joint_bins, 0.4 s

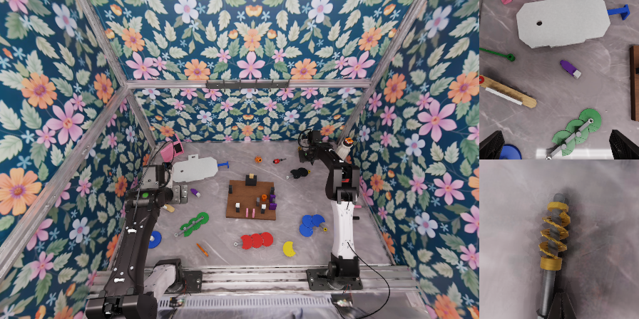R joints -2 145 123 -37 2 -8, 609 -324 14, 49 -3 -87, 9 -99 8, 0. L joints 5 59 60 -56 3 3, 270 316 211, 57 0 -82, 0 -100 0, 94. Camera -119 62 883, 64 -1 -77, -1 -100 0

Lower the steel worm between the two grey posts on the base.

128 128 128 128 128 128 1 128 128 128 128 128 128 255
